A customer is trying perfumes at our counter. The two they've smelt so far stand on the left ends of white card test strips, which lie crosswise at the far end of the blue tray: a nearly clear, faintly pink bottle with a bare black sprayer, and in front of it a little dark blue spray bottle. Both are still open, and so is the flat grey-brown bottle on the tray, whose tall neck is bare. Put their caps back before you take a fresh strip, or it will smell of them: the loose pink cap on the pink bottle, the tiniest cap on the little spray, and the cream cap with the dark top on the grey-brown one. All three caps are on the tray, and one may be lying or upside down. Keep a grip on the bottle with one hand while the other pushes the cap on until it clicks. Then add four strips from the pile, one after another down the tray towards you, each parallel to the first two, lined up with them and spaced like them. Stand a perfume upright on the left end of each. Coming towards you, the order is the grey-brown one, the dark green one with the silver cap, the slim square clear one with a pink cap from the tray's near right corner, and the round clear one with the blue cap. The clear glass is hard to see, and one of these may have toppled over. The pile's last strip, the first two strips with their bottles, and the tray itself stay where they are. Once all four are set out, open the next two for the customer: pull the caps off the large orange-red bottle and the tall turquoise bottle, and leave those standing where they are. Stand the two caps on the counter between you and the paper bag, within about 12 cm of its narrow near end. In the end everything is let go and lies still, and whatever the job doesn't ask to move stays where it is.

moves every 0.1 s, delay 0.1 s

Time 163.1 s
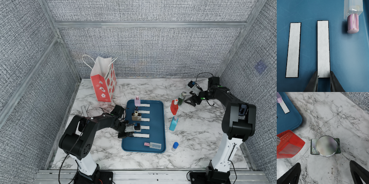C551 R583702397443571543560500580085 L492722339557582496492501400022

hold
hold
hold
L500500501500500500520
L500500501500500500520
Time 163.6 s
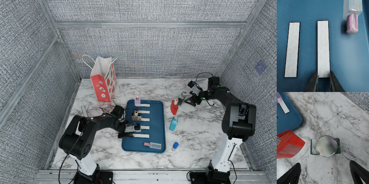C551 R583702397443571543560500580085 L492722338557582496492500400022

L500500501500500500512
hold
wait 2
L501490502
L501480503
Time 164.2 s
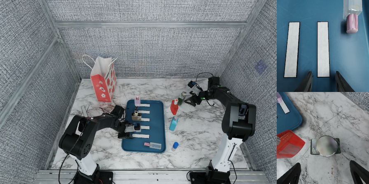C551 R583702397443571543560500580085 L492722338556582495492500400041

L496471507501495500500
L492464511503491499500
L483469514504484499500
L476477516504479499500
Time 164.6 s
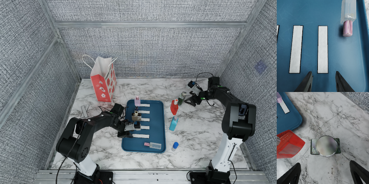C551 R583702397443571543560500580085 L491716338557582497496499400041

L470486518502475500500
L466492516501473501500
L465493520503472502500
L464493522504472502500
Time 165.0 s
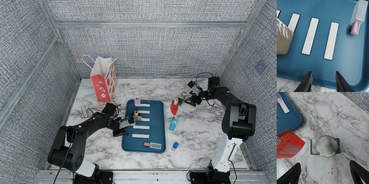C551 R583702397443571543560500580085 L484713341558581507516497401041

L464494523505472502500
L463495524505472502500
L462495524505471503500
L461494525506471503500
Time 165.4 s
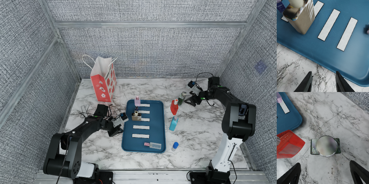C551 R583702397443571543560500580085 L473712345553582522544495410041

L460494525506471503500
L458495524506471503500
L458495524505471504500
L458494524506470504500
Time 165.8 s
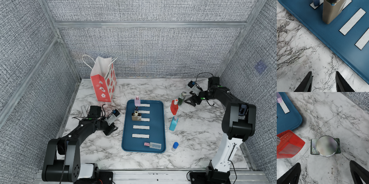C551 R583702397443571543560500580085 L464712349546582534564495423041

L457493524506470504495
L456493523506470504495
L454493524505469504500
L454494523505469504500
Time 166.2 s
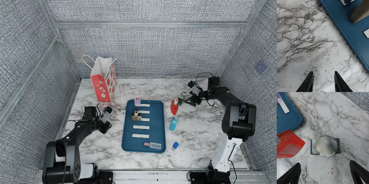C551 R583702397443571543560500580085 L453713354534583545584495446037

L453493524505469504500
L453493525505469505500
L452492526505469505500
L451489528506469505500
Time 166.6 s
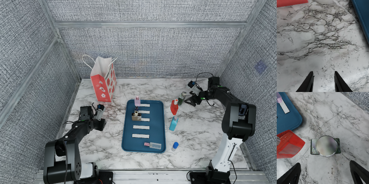C551 R583702397443571543560500580085 L442714358520584551595495471037

L449485529508469506500
L449484528508468506500
L449485526507468506500
L448486525507468506500
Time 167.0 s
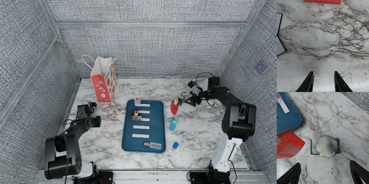C551 R583702397443571543560500580085 L433714362507584553600495494037

L448486524506468506500
L448486522506468506500
L459486518506476506500
L461488516506477506500
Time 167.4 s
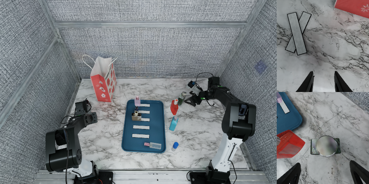C551 R583702397443571543560500580085 L421714367492585552597496523037

L463489515506479506500
L462490517506479506500
L467488515506483507500
L474490513506488507500
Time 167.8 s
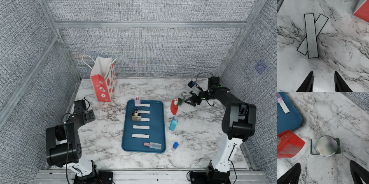C551 R583702397443571543560500580085 L415716369484586549592496538037

L478492512506492507500
L480495511505493507500
L481496511505494507500
L482496511505494507500
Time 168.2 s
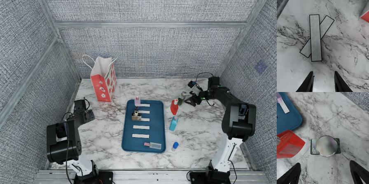C551 R583702397443571543560500580085 L414718369481586548591496542037

L482496510505495507500
L483496509505495506500
L483494508505495506500
L484493507505495506500
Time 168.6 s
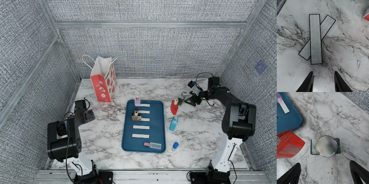C551 R583702397443571543560500580085 L413719371481585548591496542037

L484492506505495506500
L485492505504496506500
L485493505504496506500
L485493504504496506500
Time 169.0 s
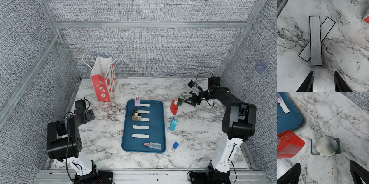C551 R583702397443571543560500580085 L413719371480585550590496543037

L487494503503496506500
L491496502502497504500
L495498501
L498499500
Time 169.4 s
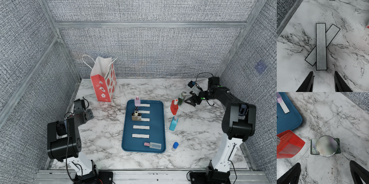C551 R583702397443571543560500580085 L409717372475582551589499545037

hold
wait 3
R496506504
R492511507
R489516511500499500500
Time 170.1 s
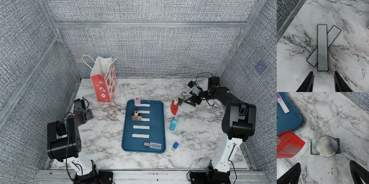C551 R583702397443571543560500580085 L409717372474582551589500546037

R487518513
R492512511
R494507512
R495503513503501500500
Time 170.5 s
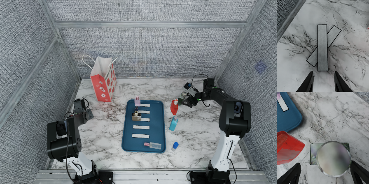C551 R579709399442571540558502581085 L409717372474582551589500546037

R495504513
R495505511
R496503509
R496502509
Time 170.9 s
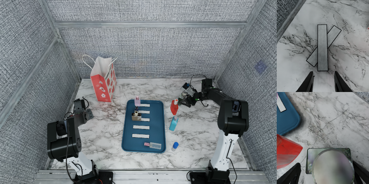C551 R578710401442571540558502581085 L409717372474582551589500546037

R496503510
R495505510
R497504509
R498501508
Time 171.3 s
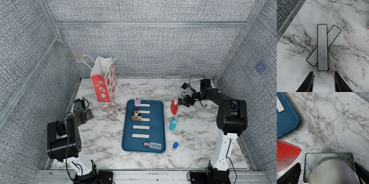C551 R576712402442571540558501581085 L409717372474582551589500546037

R500498507
R500497507
R500498506
R500498506
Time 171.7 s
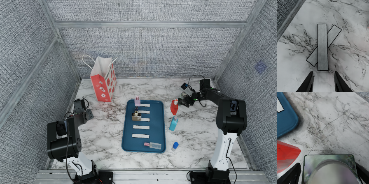C551 R576712402442571541558501581085 L409717372474582551589500546037

R500499505
R500500503501501499460
R500500501500500499460
R500500500500500500460
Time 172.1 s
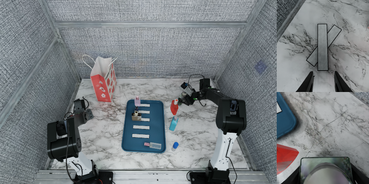C551 R576712404443570542559500581065 L409717372474582551589500546037

R500500499500500500460
R500500499500500500460
R500500499500500500460
hold
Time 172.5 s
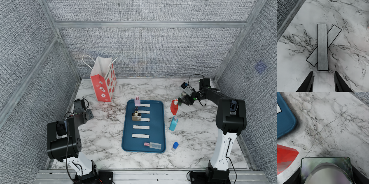C551 R576712404443570542559500581063 L409717372474582551589500546037

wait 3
R498488499501499501490
R497475499502499502490
R494460502503501502490
R491445505504503502490
R481429516506508502490
R483433517508507502490
R478427523510511502490
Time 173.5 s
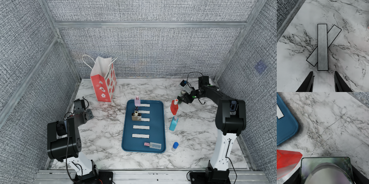C551 R573706405445572542562502578063 L409717372474582551589500546037

R474438517508514502490
R468443514507517503490
R467446511508517503490
R466446506510516504490
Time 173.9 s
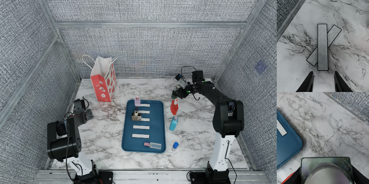C551 R563697408450573548570501571063 L409717372474582551589500546037

R469448501512517504490
R470452497512517505490
R471458491511517505490
R471461488511516505490
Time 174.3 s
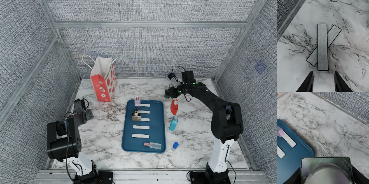C551 R551693405457573554578500562063 L409717372474582551589500546037

R473464484511517505490
R476465482511517506490
R478465481511517506490
R481466480511517507490
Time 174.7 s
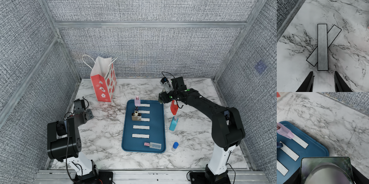C551 R540693394464574557585500553063 L409717372474582551589500546037

R489465492512514506490
R490467490512514507490
R488470487511515507490
R486473479510516506490
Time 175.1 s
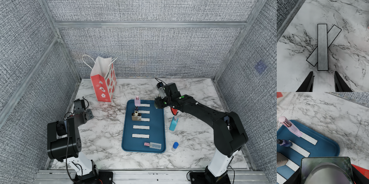C551 R534694385470574561590500544063 L409717372474582551589500546037

R487470487510513507490
R488472487510514507490
R491476485509516506490
R491480477508518505490
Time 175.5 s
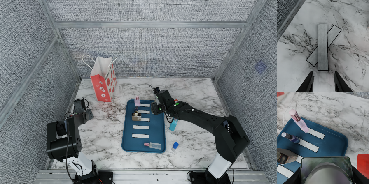C551 R528695376476574563593500536063 L409717372474582551589500546037

R492479483507514505490
R490481484507516505490
R489483485507518505490
R484486482507521504490
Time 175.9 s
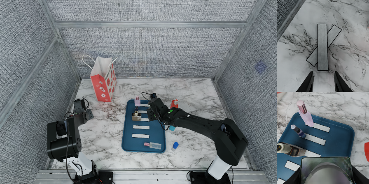C551 R522697367482574565596500527063 L409717372474582551589500546037

R475490481507521503490
R472492486507523503490
R476492492507523502490
R476491497508523502490
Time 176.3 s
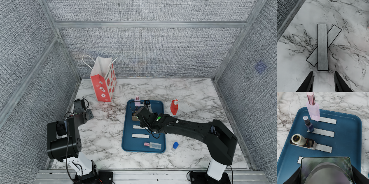C551 R513699358489574566599500517063 L409717372474582551589500546037

R475491501509521501490
R479490504509519500490
R480493506509514501490
R484494508509511502490
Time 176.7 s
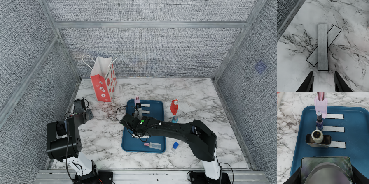C551 R499702355499573568600501501063 L409717372474582551589500546037

R489492510509508502490
R496495510508507501490
R501497509508505500490
R503496509508504499490
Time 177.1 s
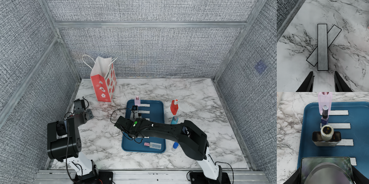C551 R495707355502572569600502496063 L409717372474582551589500546037

R503495509508504499490
R504497508507504499490
R505499507506503499490
R505499506505503499490
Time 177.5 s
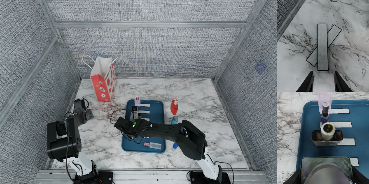C551 R494709355502572569600501495063 L409717372474582551589500546037

R505498506505503499490
R505498506504502498490
R505499505504502498490
R506500504503502498490
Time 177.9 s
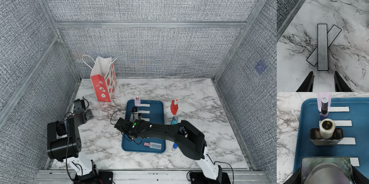C551 R495710355503572569600501495063 L409717372474582551589500546037

R506499504503502498490
R506498504503502498490
R506498504503502498490
R506498504503502498490
R506498504503502498490
R506498504503502498490
R505498504503501498490
R505499503503501498490
R504498502502501498490
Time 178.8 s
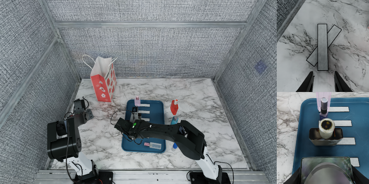C551 R495711355504572569600500495063 L409717372474582551589500546037

R503498502
R502498501
R502498501
R501498501
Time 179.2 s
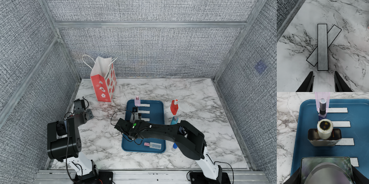C551 R496711355505571570600499494063 L409717372474582551589500546037

hold
hold
hold
R499498501
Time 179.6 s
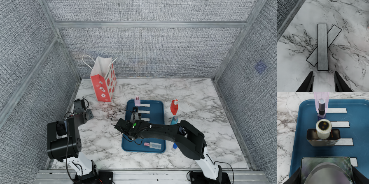C551 R496711355505571570600498494063 L409717372474582551589500546037

R499498501
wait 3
R499499501
R499499501
hold
hold
R499499501501500501523
R499499501501500501523
R499499500501500501520
R498501499
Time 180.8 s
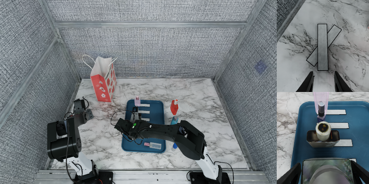C551 R496710356506570571600498493084 L409717372474582551589500546037

R499502498
R499502498
R499494494
R499486490499500502500
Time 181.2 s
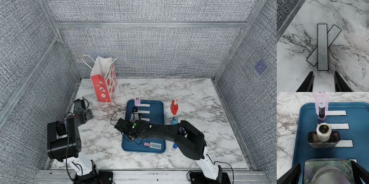C551 R496710356506569572600499493084 L409717372474582551589500546037

R499474483500501502500
R500463478501502503500
R500463467497496502500
R503468460493490500500
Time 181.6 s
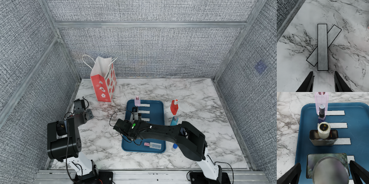C551 R495707354506570571600499493084 L409717372474582551589500546037

R508476460488484498500
R511485460485479496500
R515494464483477494494
R516497467482475493494
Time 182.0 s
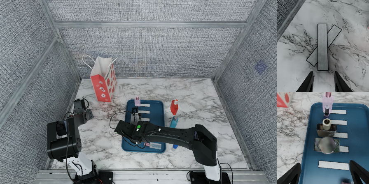C551 R496695343495574567600502506083 L409717372474582551589500546037

R516501470481474493489
R515504471481473493492
R516508474482473492488
R516511475482472492492
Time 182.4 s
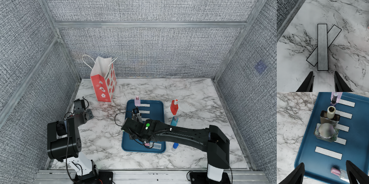C551 R499693337486582555597501525072 L409717372474582551589500546037

R515512476482472491488
R516513477483472491491
R514514479483472490487
R513515479483472490492
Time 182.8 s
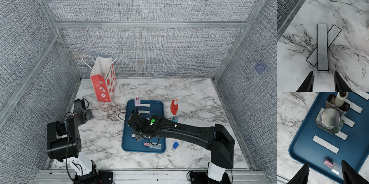C551 R503696333481591537587498548054 L409717372474582551589500546037

R513515480484473489488
R513515481484473489492
R513516481484473488490
R515518481484473486494
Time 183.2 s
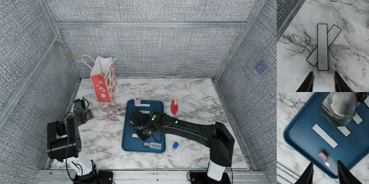C551 R507699330484596522574497567040 L409717372474582551589500546037

R516518481485473485500
R517518481485474485500
R519517482486474485500
R520516484487475484500
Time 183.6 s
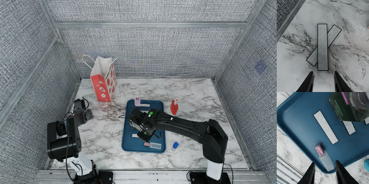C551 R511703328493599510556496583036 L409717372474582551589500546037

R520516484488475483500
R520516484489475482500
R520519482489475482500
R520519482490476482500
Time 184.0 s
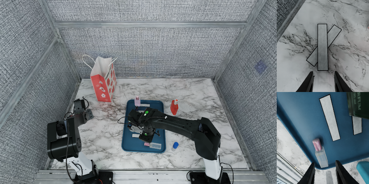C551 R515707327505600503536495593036 L409717372474582551589500546037

R517515483491481485500
R513513485492487490500
R510511486493493493500
R510512488494496495500
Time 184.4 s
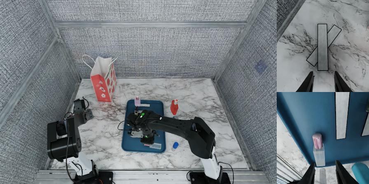C551 R518711325516599501521496598036 L409717372474582551589500546037

R510515487494497495500
R511517486494498495500
R509517487494498496500
R508516488494498496500
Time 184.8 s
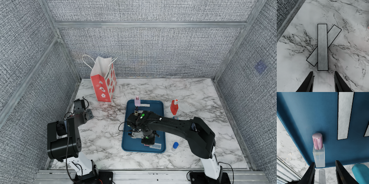C551 R519713325517599501519496598036 L409717372474582551589500546037

R507513488494498496500
R507511488494498496500
R508510488494498496500
R508510487494499496500
